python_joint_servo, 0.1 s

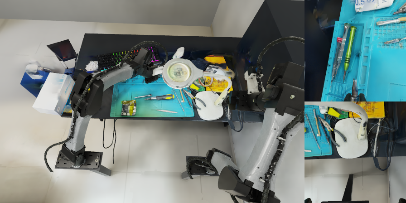R joints -22 63 91 -92 -9 -19, 190 -358 298, 46 -1 -89, -2 -100 0, 93. L joints -34 128 103 -26 16 45, 452 -52 77, 34 -56 -76, -94 -19 -28, 10. Camera -118 -35 849, 47 1 -88, 4 -100 1
right.servo_j([-0.387, 1.102, 1.587, -1.604, -0.162, -0.331])
right.gripper.move(0.093)
left.servo_j([-0.599, 2.242, 1.791, -0.451, 0.279, 0.783])
left.gripper.move(0.010)

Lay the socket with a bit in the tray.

left.servo_j([-0.565, 2.413, 2.100, -0.626, 0.319, 0.953])
left.gripper.move(0.006)
